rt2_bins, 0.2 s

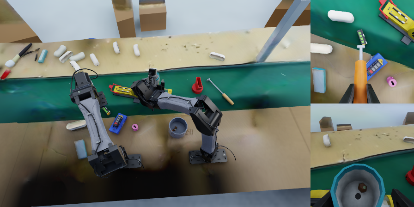R 391 27 189, 90 -28 -34, -28 -96 6, 78. L 234 317 231, 34 12 -93, 34 -94 1, 17. Camera -193 49 982, 48 -1 -88, -6 -100 -2

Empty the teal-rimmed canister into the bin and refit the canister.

0 127 128 128 128 127 128 38 128 128 128 128 128 128 255
